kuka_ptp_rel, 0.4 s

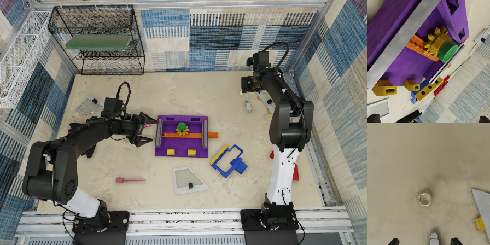R joints 0 129 109 -40 -2 -4, 559 -300 95, 49 3 -87, 7 -100 1, 41. L joints -10 92 52 -20 47 -67, 325 126 115, 20 -77 -60, 61 -38 70, 79. Camera -102 -11 898, 51 1 -86, -1 -100 -2

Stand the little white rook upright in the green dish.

R: PTP_REL {A1 0.43, A2 5.95, A3 3.55, A4 1.97, A5 0.51, A6 1.33}
R: GRIP(41.6)
L: GRIP(78.4)
